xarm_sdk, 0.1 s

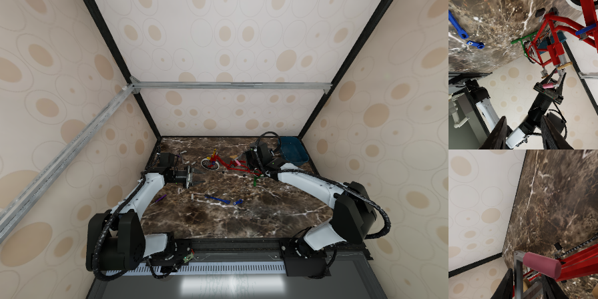R 411 -71 198, 78 23 -59, -51 -31 -80, 32. L 275 157 192, 19 -89 -41, 89 -1 45, 37. Camera -55 63 793, 65 -1 -76, -1 -100 1
right.set_servo_cartesian([410.9, -71.1, 198.3, -126.1, -6.7, -68.4])
right.set_gripper_position(290)
left.set_servo_cartesian([274.7, 157.1, 191.9, 131.8, 52.5, 47.5])
left.set_gripper_position(335)

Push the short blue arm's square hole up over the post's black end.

right.set_servo_cartesian([404.1, -73.1, 210.4, -124.8, -6.5, -68.6])
right.set_gripper_position(292)
left.set_gripper_position(338)
